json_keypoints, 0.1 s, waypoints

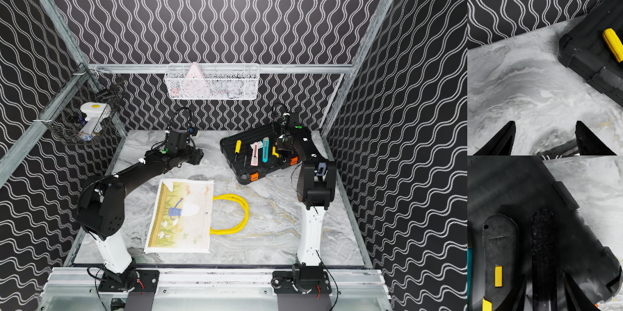R 565 -315 99, 50 -7 -86, -14 -99 0, 37. L 481 107 152, 69 -28 -67, -38 -92 0, 59. Camera -120 -68 882, 62 1 -78, 1 -100 0
{"right": {"points": [504.7, -306.6, 202.6, 569.0, -286.3, 99.3, 561.3, -342.8, 99.2]}, "left": {"points": [398.2, 140.1, 232.8, 465.5, 70.0, 152.1, 495.6, 143.1, 152.4]}}

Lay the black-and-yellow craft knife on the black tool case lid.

{"right": {"points": [483.6, -312.2, 250.4, 557.1, -291.9, 153.4, 549.0, -349.3, 152.5]}, "left": {"points": [398.0, 140.3, 232.8, 465.3, 69.8, 152.3, 495.9, 143.2, 152.9]}}
